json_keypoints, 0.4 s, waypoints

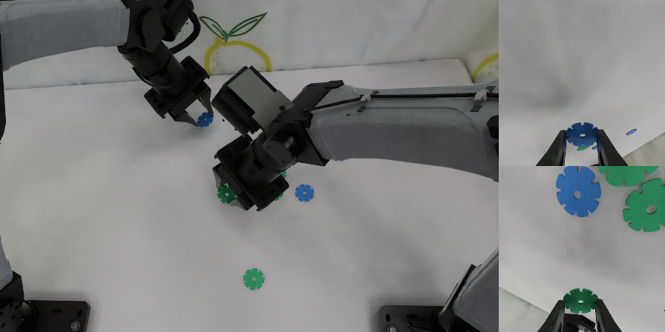R 198 11 55, 0 44 -90, -70 -64 -32, 31. L 352 67 48, -3 -39 -92, 61 -74 30, 31. Camera -68 -29 640, 47 1 -88, 1 -100 -1
{"right": {"points": [197.9, -42.4, 162.7, 216.1, 27.2, 63.3, 180.1, -5.3, 47.1]}, "left": {"points": [355.3, 114.7, 158.1, 367.7, 48.5, 55.6, 336.7, 86.3, 40.2]}}

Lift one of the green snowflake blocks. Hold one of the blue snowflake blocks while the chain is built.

{"right": {"points": [221.2, -64.1, 166.2, 233.2, 29.9, 89.9, 205.1, 8.7, 70.0]}, "left": {"points": [330.2, 122.0, 172.1, 343.8, 31.4, 92.1, 316.2, 53.7, 72.4]}}
